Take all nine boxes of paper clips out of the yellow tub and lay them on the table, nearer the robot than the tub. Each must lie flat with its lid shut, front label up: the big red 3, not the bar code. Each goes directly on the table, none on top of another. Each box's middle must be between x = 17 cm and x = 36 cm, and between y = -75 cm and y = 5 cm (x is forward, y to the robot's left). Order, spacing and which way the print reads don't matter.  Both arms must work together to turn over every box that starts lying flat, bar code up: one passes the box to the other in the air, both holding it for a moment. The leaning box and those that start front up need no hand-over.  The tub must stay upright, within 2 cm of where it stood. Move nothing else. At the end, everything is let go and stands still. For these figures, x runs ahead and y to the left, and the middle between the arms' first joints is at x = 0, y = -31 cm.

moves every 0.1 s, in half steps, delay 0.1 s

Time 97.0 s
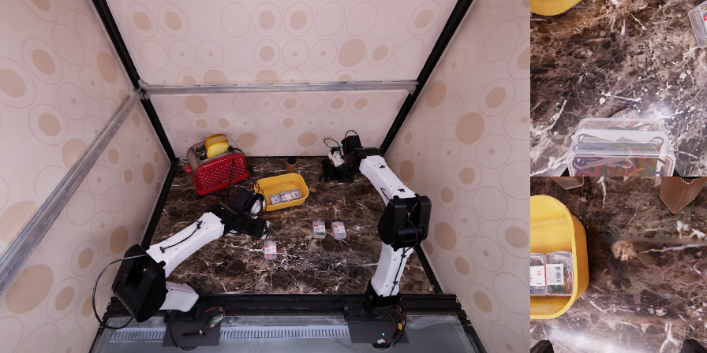C550 R567685402476591533597519518079 L496697347540589523587471461049

R537534495486498469500 L423582446444440566490
R521528490488498481500 L424592445447442563490
R509524492489498491500 L437594452462458548490
R503524494490500496500 L452586465477474534490
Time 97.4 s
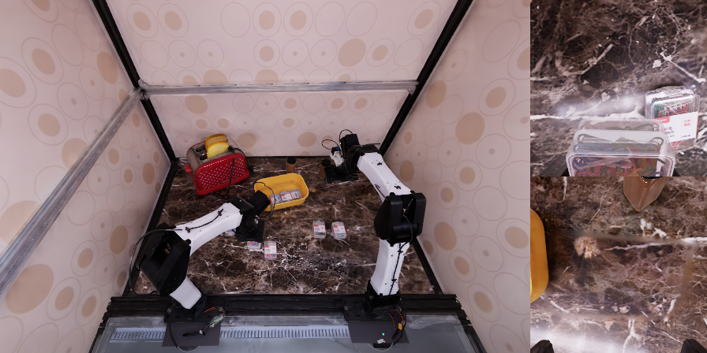C550 R573688403490594531598504519079 L489710341510599503599490492049

R500524494490500498500 L465564475491486520490
R500524494490500498500 L472556483496492515490
R500520494490500498500 L479546487497496511490
R499512496 L480542488497498511490
